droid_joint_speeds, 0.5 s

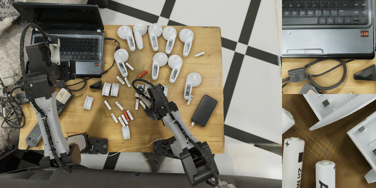R joints 26 66 26 -33 -7 -21, 183 -90 14, 21 24 -95, 74 -67 0, 22. L joints 13 77 99 -84 5 12, 277 248 306, 48 2 -88, -1 -100 -2, 93. Camera -17 -50 1263, 20 1 -98, 2 -100 0

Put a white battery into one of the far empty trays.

[0.00, 0.00, 0.00, 0.00, 0.00, 0.00, 0.77, 0.00, 0.00, 0.00, 0.00, 0.00, 0.00, 0.00]
